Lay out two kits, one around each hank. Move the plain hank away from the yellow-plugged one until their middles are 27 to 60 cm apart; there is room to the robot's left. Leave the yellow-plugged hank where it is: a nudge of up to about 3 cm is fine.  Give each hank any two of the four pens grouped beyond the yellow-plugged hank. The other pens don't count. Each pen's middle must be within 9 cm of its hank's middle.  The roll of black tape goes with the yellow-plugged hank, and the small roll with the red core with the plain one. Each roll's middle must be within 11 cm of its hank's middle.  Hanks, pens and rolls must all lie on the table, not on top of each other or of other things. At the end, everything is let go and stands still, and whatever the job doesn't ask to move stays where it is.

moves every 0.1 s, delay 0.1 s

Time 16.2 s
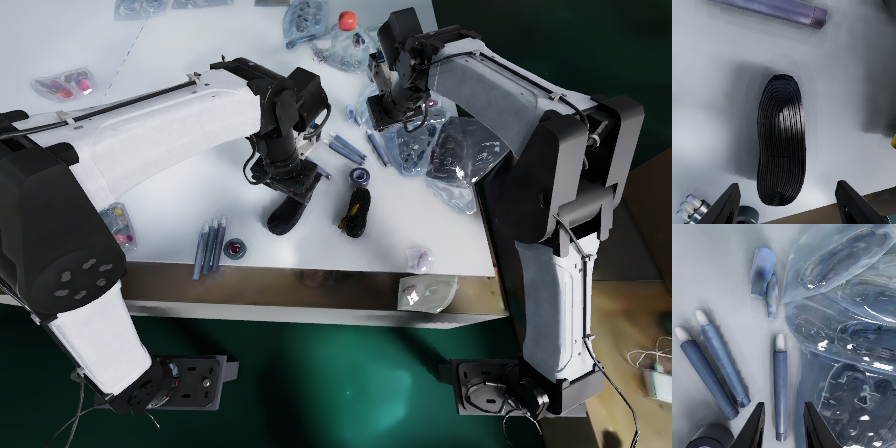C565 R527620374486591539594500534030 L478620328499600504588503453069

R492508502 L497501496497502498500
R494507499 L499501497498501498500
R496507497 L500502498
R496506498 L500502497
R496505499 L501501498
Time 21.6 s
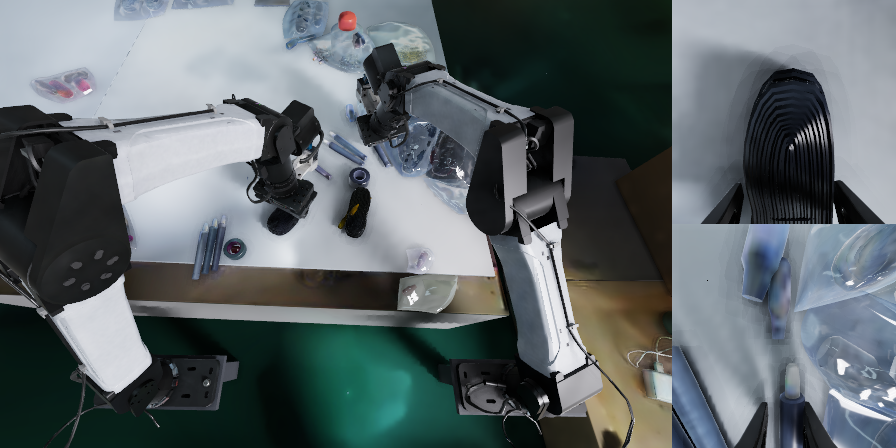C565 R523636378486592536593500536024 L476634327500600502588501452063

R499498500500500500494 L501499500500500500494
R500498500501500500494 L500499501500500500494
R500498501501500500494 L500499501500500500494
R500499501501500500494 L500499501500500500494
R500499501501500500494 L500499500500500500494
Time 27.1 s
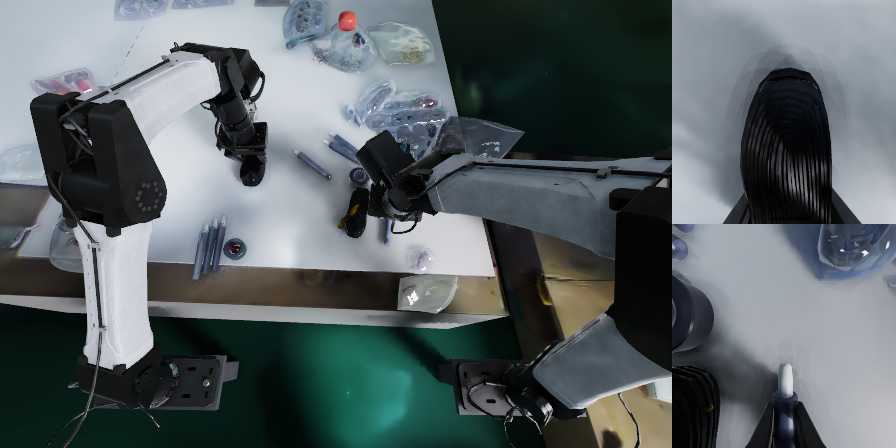C565 R531636328506592539599500484016 L451634360500600502600500502044

hold
R500500499500500501516 L500499499500500500523
R500500499500500501516 L500499499500500500523
R500500500500500501510 L500499499500500500514
R499498501
R499498501 L501498500
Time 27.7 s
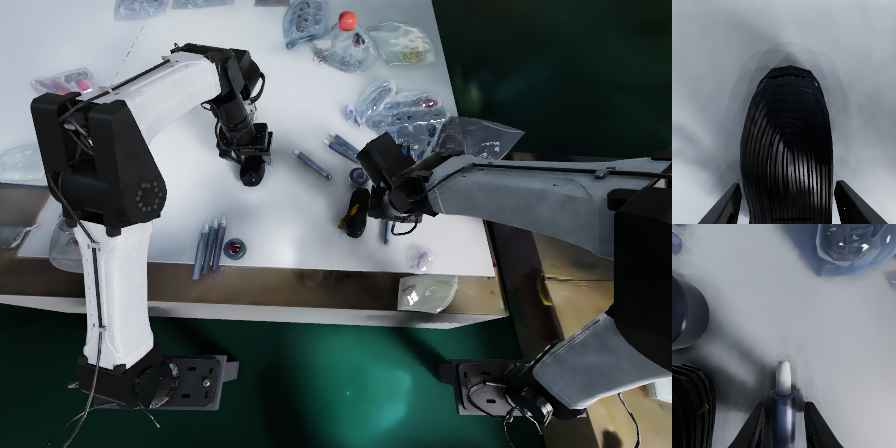C565 R532636328506592538599500484031 L451635359500600501600500502067

R499498501
R499487501 L501484500
R499476501 L501470500
R499466501500499501500 L500458498501505500500
R498456503 L500453496501511500500
R495454506502492502500 L499460482499518501500
R495458507502486501500 L498463473499524501500
R490467511502481500500 L498470466500528501494
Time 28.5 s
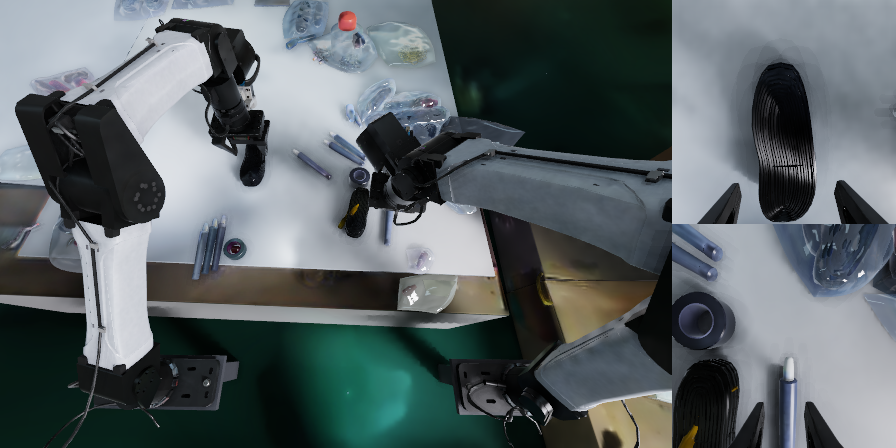C565 R530625330503591540599501488031 L451624358500600501600500491067

R486474517502479500500 L499476465501530500494
R483481524502478501500 L500485468502531500500
R481488527502477501500 L503491472504532499500
R479499527501477500500 L504493474504532498500
R477504527502476500500 L505493475505532498500
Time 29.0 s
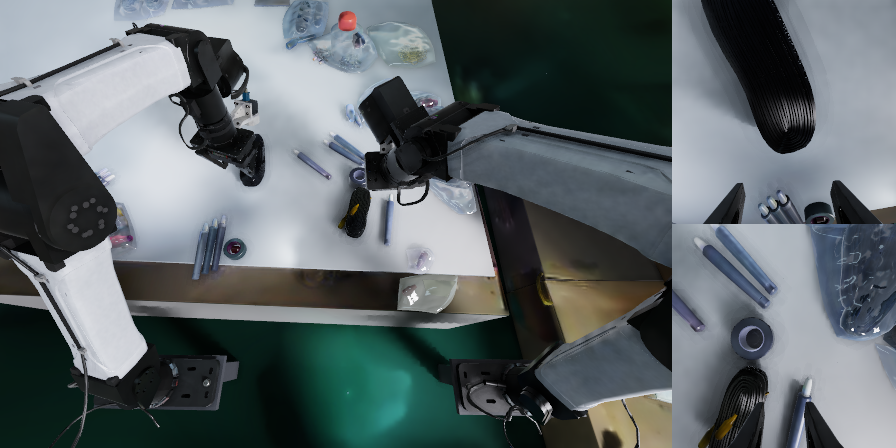C565 R524618337493590543599502512031 L448621341498600496591500459062

R475502529503476501500 L505491477506532498500
R475498532504476502500 L505492476506532498500
R474496534505476503500 L505492476506532497500
R475497534505476503500 L504494476505532497500
R475499532504476502500 L504494475505532498500
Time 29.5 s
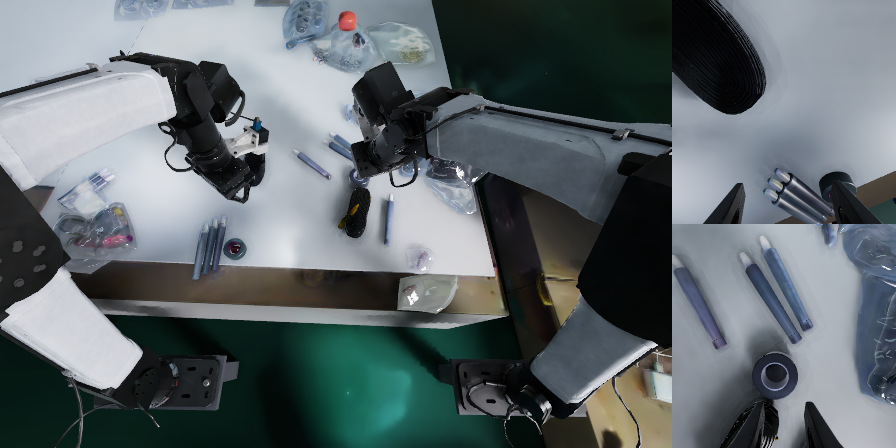C565 R516620348482589542593501537031 L447621328498600498572500430062

R475499531504476502500 L504495475504532498500
R475499530504476502500 L505495474504532498500
R476500527503476502500 L504496474504532498500
R484501517502481502500 L505495484504524498500
R485502514501482501500 L505495486503522498500
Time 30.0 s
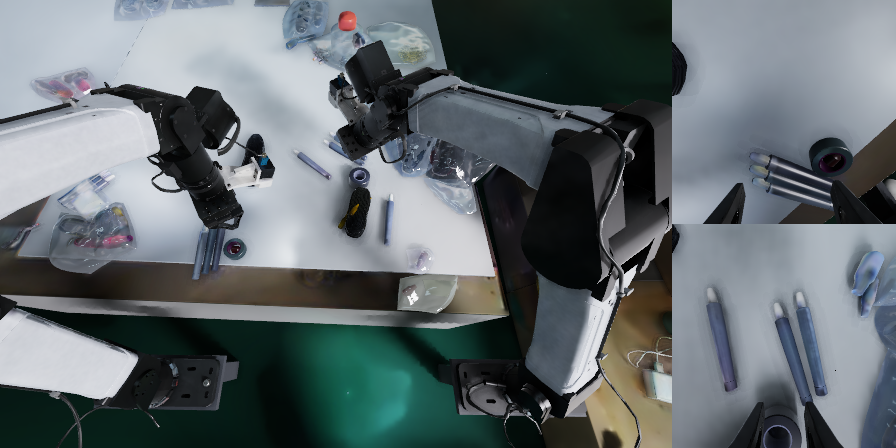C565 R507620360470586541581500559031 L447622315497600499544500410062

R487502512500484501500 L505496487503521497500
R485501516501484502500 L504497483502520498500
R490502510500488502500 L504495488502516498500
R493504507499489501500 L505494492503514497500
R493503506499490501500 L505496493503513498500
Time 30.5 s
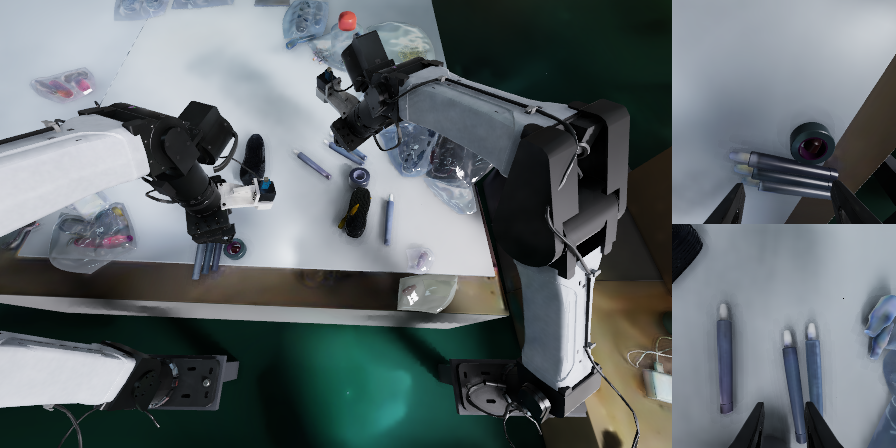C565 R504621365465586538572499570031 L447622310498600500527501404062

R492502508500490501500 L504497490502512498500
R493503507499491501500 L505496491502512498500
R494503507499491501500 L504496492502511498500
R494503507499492502500 L504496492502511498500
R495503506499492502500 L505496493501510498500
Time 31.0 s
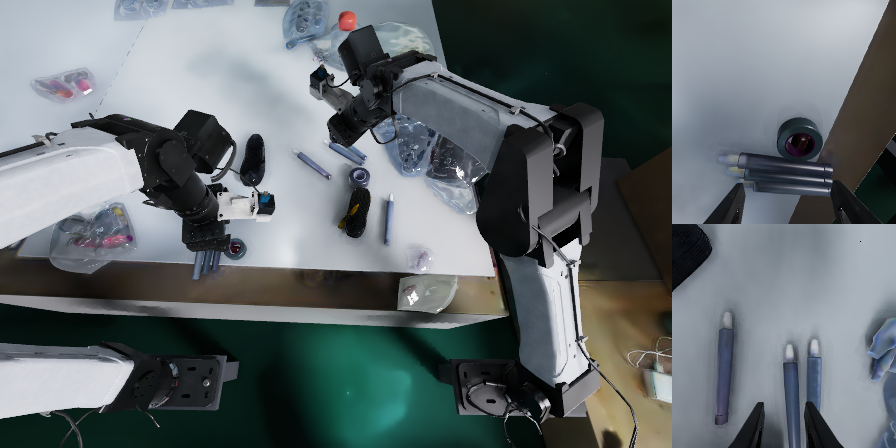C565 R501621368462585536566498575031 L446622306498600501516501401062

R497503503499494502500 L505496495501508498500
R498503501498495502500 L505496498501506498500
R499503500498496501500 L504496498501504498500
R499502500498497501500 L504495499501504498500
R499502501499497502500 L504495499501503498500
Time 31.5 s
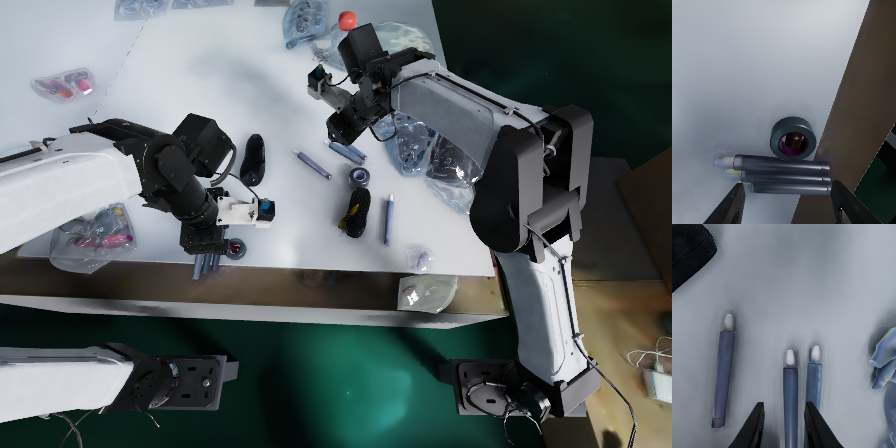C565 R500621369461585534563498578031 L447623305498600501512501401062

R499502501499498502500 L505495499501503498500
R499503501 L504496499501503498500
R499502501 L504497499
L502499499
R499498501 L502500499
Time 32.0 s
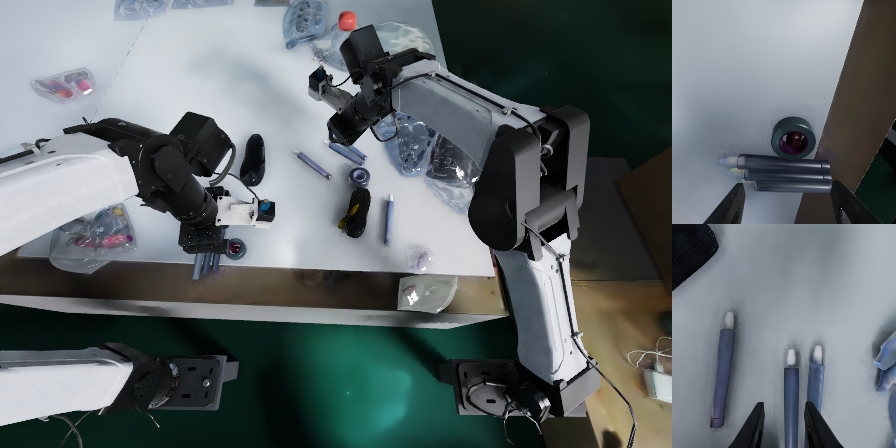C565 R500622368459585532562500579031 L447621305499600503509503400062

R499497501 L502500499
R500498501
hold
hold
hold
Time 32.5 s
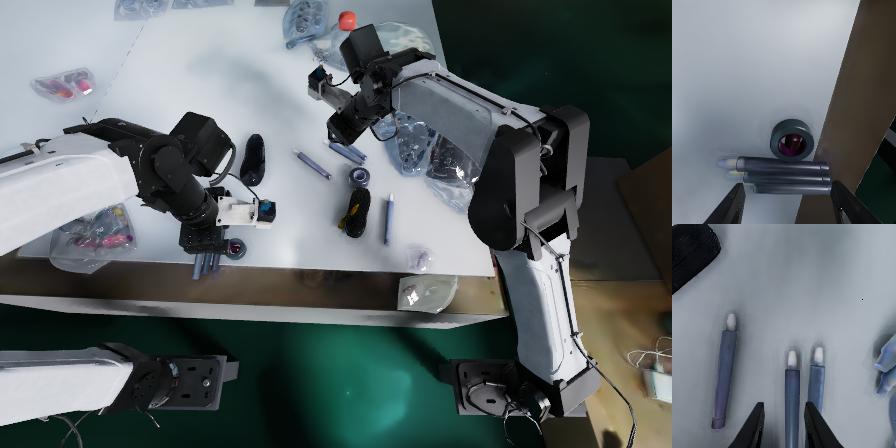C565 R500622369458585532562500579031 L448621305500600502509502400062

hold
R497510504 L500511499
R496519506 L500520499
R494526507 L500526499
R495522505 L501520503
R495517505 L502518505
R495513505 L503518505
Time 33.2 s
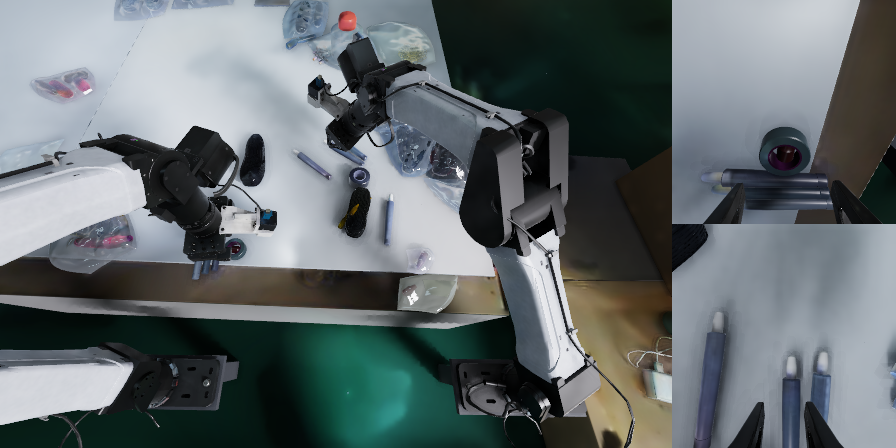C565 R499629370459585532562500579031 L447627304500600502509502400062

R495512505 L502519503
R495513504 L501518503
R495511504 L501516503
R495509504 L501515503
R495509504 L501515502
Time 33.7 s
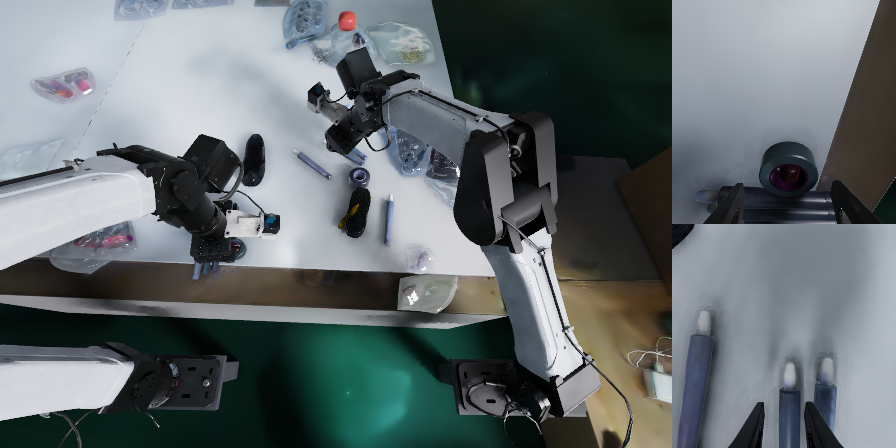C565 R498633371459585532562500579031 L448631304500600502508502400062

R495509504 L501515502
R496507503 L500512502
R496504502 L500509502
R497501501 L500507501
R497501501 L500507500
